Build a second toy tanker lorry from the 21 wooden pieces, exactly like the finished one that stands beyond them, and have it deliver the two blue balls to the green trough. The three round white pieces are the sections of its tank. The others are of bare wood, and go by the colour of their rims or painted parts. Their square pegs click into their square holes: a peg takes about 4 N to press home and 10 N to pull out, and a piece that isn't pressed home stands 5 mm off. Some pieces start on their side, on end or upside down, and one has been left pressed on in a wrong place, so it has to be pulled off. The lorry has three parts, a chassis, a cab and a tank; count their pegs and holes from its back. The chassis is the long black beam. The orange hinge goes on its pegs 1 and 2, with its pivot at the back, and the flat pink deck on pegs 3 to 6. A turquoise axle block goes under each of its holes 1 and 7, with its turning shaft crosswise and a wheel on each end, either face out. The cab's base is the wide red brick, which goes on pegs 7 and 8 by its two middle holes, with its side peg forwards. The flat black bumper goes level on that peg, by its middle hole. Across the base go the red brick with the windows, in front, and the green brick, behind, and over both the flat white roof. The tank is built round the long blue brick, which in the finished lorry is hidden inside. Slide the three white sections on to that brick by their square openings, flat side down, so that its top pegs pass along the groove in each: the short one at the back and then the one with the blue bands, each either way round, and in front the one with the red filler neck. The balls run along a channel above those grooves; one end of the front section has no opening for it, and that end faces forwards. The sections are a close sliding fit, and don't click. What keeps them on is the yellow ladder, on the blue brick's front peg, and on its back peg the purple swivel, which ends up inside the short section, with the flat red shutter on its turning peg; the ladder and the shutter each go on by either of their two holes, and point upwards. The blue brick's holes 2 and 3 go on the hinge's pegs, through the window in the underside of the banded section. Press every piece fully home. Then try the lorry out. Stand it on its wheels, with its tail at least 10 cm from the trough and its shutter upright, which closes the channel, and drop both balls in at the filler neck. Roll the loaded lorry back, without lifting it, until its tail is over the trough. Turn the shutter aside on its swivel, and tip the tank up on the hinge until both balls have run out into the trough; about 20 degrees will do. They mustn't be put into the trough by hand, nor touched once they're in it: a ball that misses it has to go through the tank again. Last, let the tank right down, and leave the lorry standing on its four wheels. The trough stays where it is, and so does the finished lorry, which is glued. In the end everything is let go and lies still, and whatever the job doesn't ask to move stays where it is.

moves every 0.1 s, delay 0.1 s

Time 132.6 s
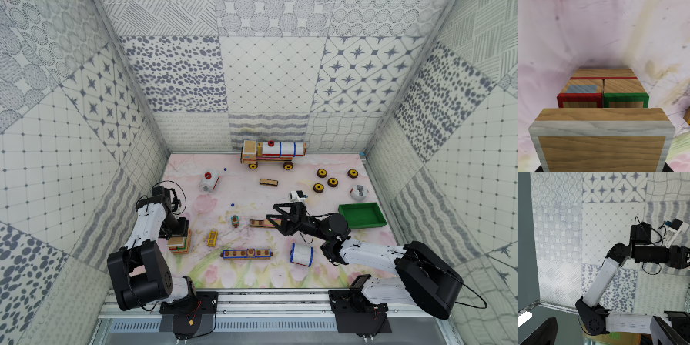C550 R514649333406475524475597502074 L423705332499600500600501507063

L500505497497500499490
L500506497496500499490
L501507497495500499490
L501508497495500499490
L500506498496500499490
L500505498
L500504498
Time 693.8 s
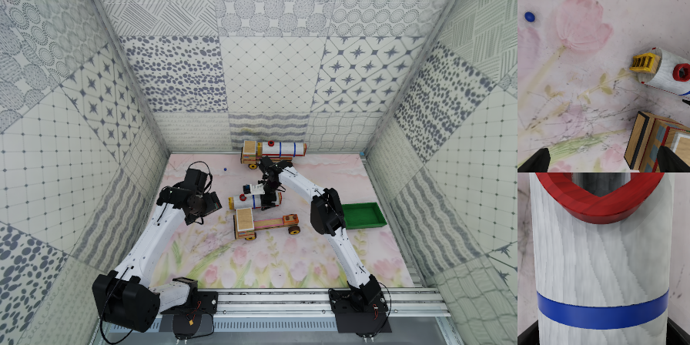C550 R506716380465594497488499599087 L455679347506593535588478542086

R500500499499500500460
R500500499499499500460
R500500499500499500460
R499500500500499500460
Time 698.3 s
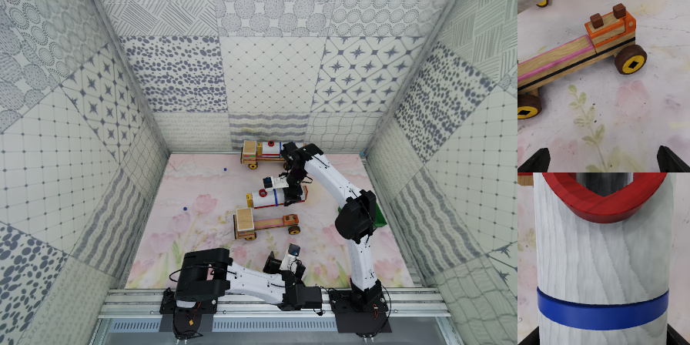C550 R529685366471595491487505599076 L527703314506557582596520479086

R518463475505500506490 L501498499
R518468472505499505490
R515475470505499505490
R511482469504499505490
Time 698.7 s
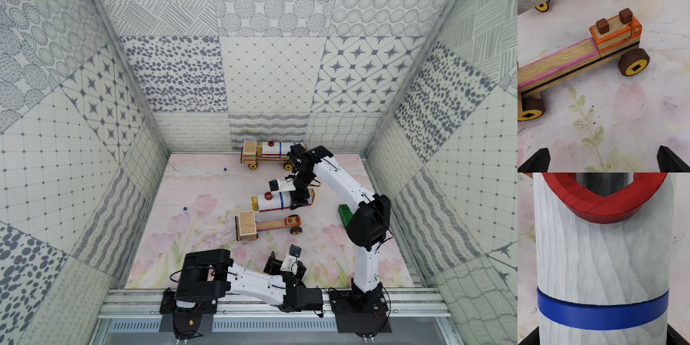C550 R535682361471595492488504599076 L528702314506555583595521479086

R507491472504499505490
R505499476503499504490
R500496485504499504490
R496490496507500506490
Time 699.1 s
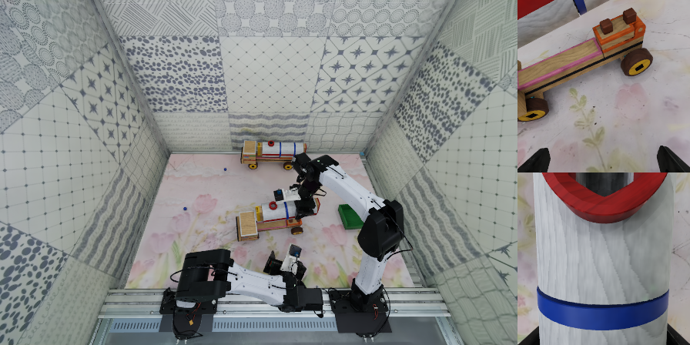C550 R539688351474596487487510599076 L528702314506555584595522479086

R494485503510501508490
R495486502509501508490
R497484500508501507490
R496482500507501507490
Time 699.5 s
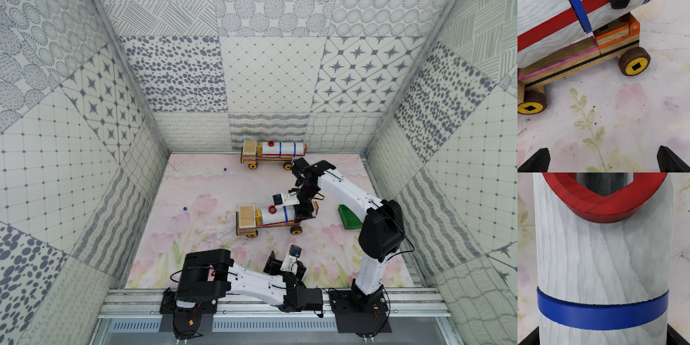C550 R538691351473596489486507599076 L528702314506555584595522479086

R496482499507501506490
R496485498506501506490
R496488498506501506490
R496490498505501505490
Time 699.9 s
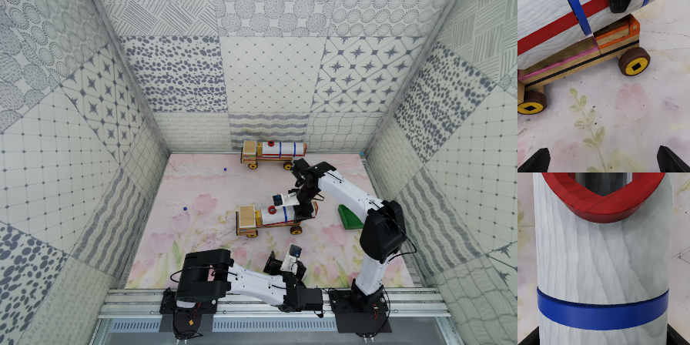C550 R538691352471595491486505599076 L528702314506555584595522479086

R496490498504501505490
R497490498504501504490
R498490497503501504490
R499490497503501504490
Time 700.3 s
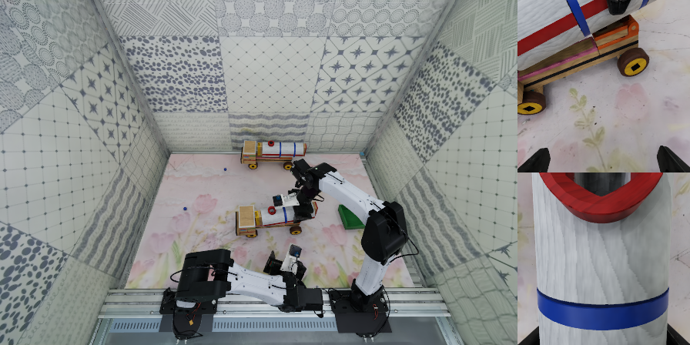C550 R537691352470595492486503599076 L528702314506555584595522479086

R499490497502501504490
R499490497502501504490
R499490498502501503490
R498490498502501503490
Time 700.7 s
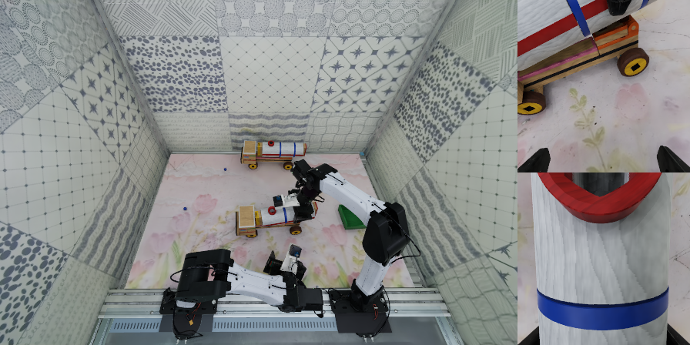C550 R537691351470595494486502599076 L528702314506555584595522479086

R498490499502501503490
R498490500502501503490
R497491500501500503490
R497494500
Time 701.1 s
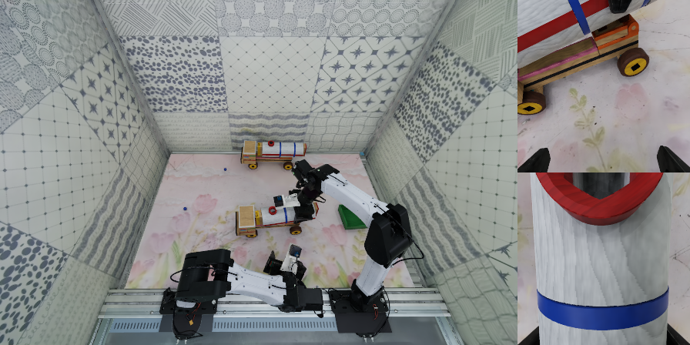C550 R538690351469595495487501599076 L528702314506555584595522479086

R498496500
R498497501
R498497502
R499497502
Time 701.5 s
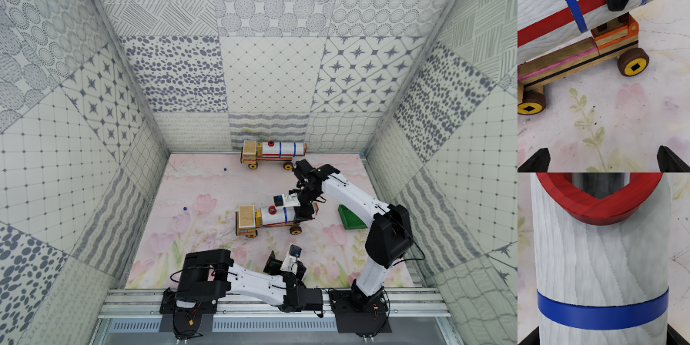C550 R537689351468594494486501599076 L528702314506555584595522479086

R499497502
R499497502
R499498502
R499499502
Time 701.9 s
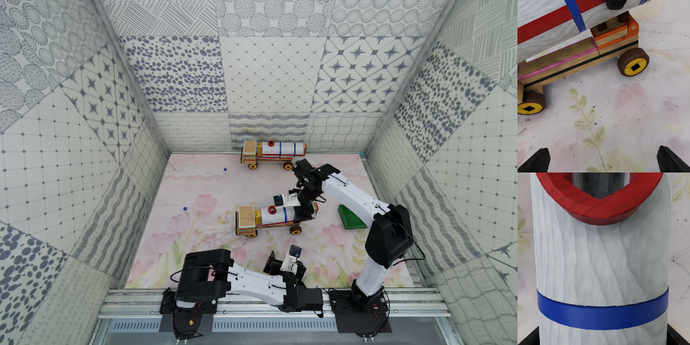C550 R537689351467594495486501599076 L528702314506555584595522479086

hold
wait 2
R500492500501501500490 L503500500
R500483500502501501490 L506500501
R502470500 L505500501
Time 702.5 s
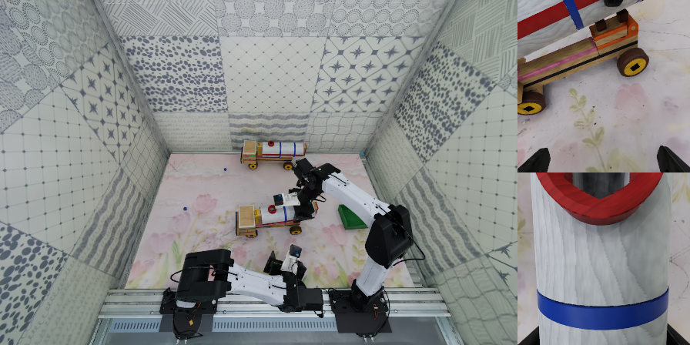C550 R537687351467594495486500599076 L529702314506555584595521479086

R504461499501503501490 L502501501
R506465498500504500490
R508476495498506500490
R510502492496506499490
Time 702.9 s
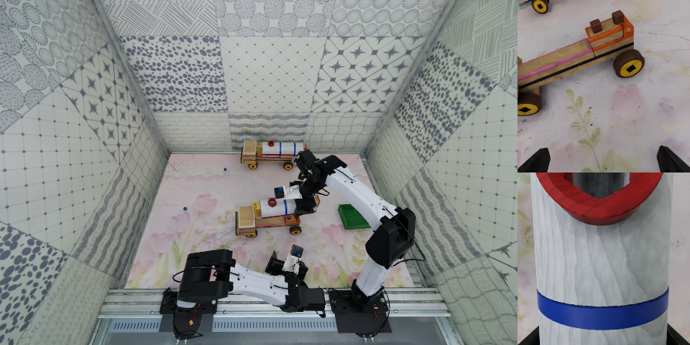C550 R536677352464593499487496599076 L529702314506554584595521479086

R509519493496505498490
R507524495497504498490
R504525499498504499490
R501521504500503500490
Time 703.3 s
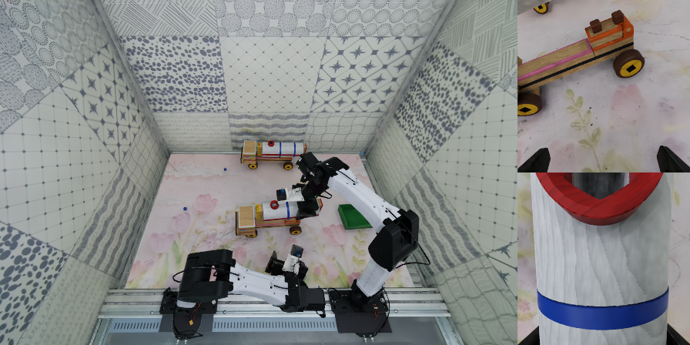C550 R538679349466594496490501599076 L529702314506554584595522479086

R501519505501503501490
R501516504
R502516503
R502514502
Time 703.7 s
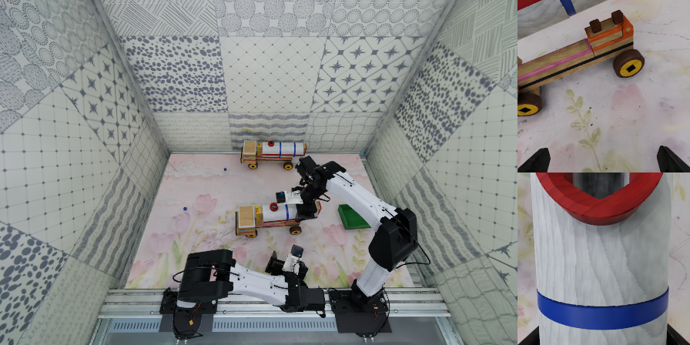C550 R538685350466594496491501600076 L529702314506554584595522479086

R502513502
R503513502
R503511502
R503509502
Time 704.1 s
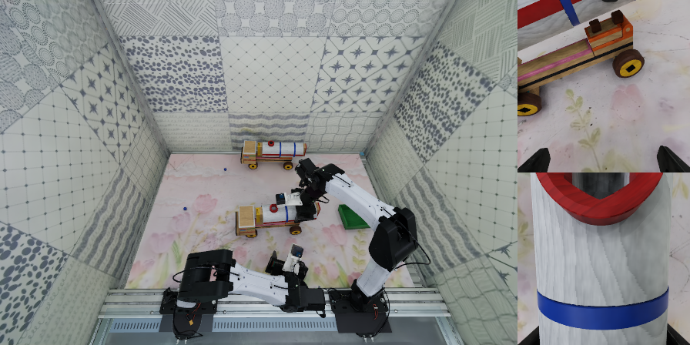C550 R538687350466594496491501600076 L529702314506555584595522478086

R503506501
R502506501
R503506499
R503506499
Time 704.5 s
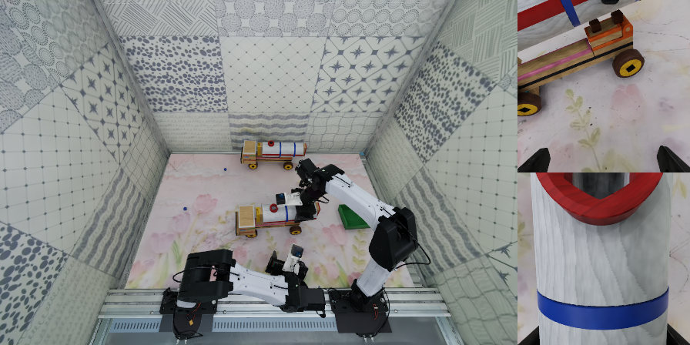C550 R538688351465594497491500600076 L529702314506555584595522478086

R503505499
R501502500
hold
hold
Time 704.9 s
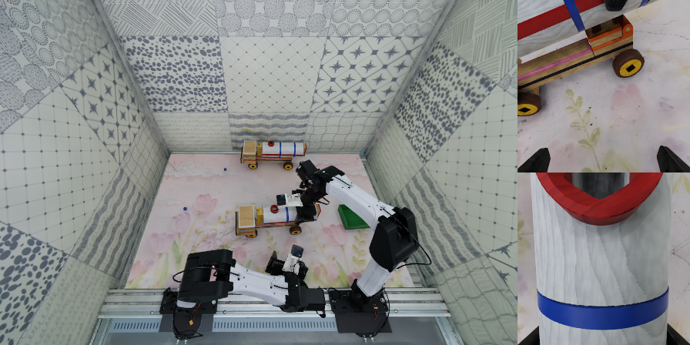C550 R539689350465594497493501600076 L529702314506555584595522478086

hold
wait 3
R500503500
R499506501501500501490
R499506501
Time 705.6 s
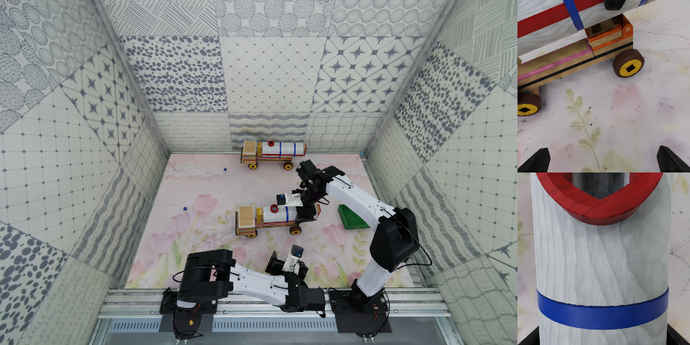C550 R539689350465594497493500600076 L529702314506555584595522478086

R499504502
R498500503
R498499503
R499500502500500500490
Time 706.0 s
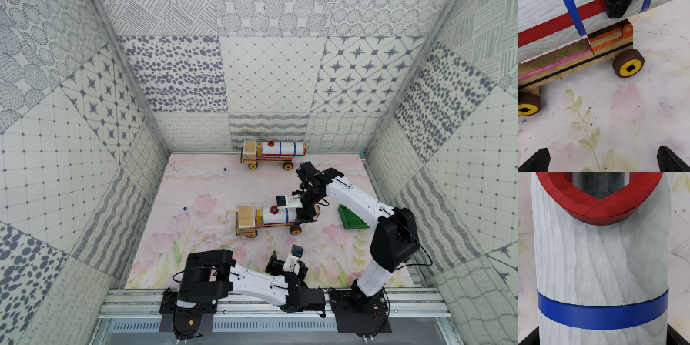C550 R539691350465594497493500600076 L529702314506555584595522478086

R499502501
R499503501
R499504501499500499490
R499505501
R500506501498500499490
R499506501
R500506501
R500506501
R499506501
R499506501
R500506501
R500505501
R500504501
